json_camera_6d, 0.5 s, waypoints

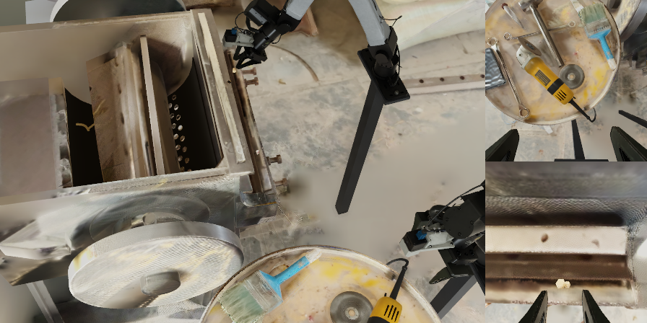R -14 -317 1910, -65 52 55, -22 -83 51, 35. L 356 191 1185, -47 60 65, -30 -80 52, 92. Camera 1433, 0 -52 -85
{"right": {"position": [-0.014, -0.317, 1.910], "rotation": [-0.725, -0.210, -0.655, -0.223, -0.829, 0.513], "gripper": 0.035}, "left": {"position": [0.356, 0.191, 1.185], "rotation": [-0.833, -0.045, -0.552, -0.299, -0.802, 0.517], "gripper": 0.092}}

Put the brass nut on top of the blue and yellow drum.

{"right": {"position": [-0.023, -0.297, 1.931], "rotation": [-0.734, -0.209, -0.647, -0.220, -0.827, 0.517], "gripper": 0.035}, "left": {"position": [0.356, 0.191, 1.185], "rotation": [-0.832, -0.046, -0.552, -0.299, -0.802, 0.517], "gripper": 0.092}}
